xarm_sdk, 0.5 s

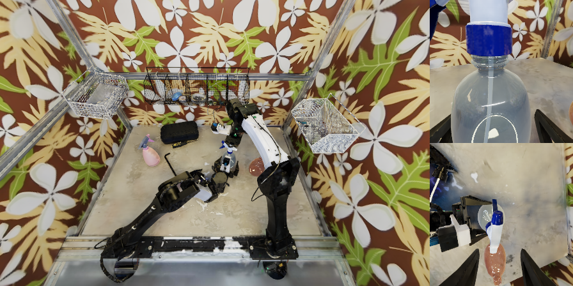R 428 -144 215, 23 9 -97, 92 -34 19, 52. L 418 -143 52, 94 -35 -2, -35 -94 -1, 93. Camera -48 -54 797, 62 -1 -78, 0 -100 1
right.set_servo_cartesian([427.7, -143.9, 214.8, 169.1, -9.1, 71.4])
right.set_gripper_position(468)
left.set_servo_cartesian([417.8, -142.6, 52.0, -148.0, -88.8, -52.4])
left.set_gripper_position(841)

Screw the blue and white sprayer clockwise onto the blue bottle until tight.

right.set_gripper_position(466)
left.set_servo_cartesian([422.3, -141.1, 50.7, -143.2, -88.8, -57.5])
left.set_gripper_position(850)
